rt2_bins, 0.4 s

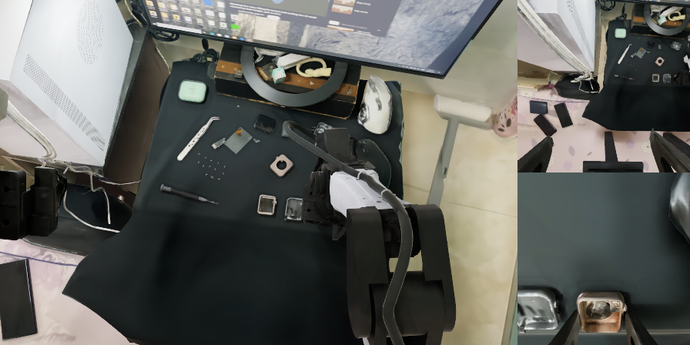R 378 -129 16, 1 -1 -100, -1 -100 1, 40. L 277 250 437, 46 1 -89, 4 -100 0, 92. Camera 173 -28 949, 28 4 -96, 13 -99 0

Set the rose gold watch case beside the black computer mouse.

0 128 128 128 128 128 128 161 128 128 128 128 128 128 0
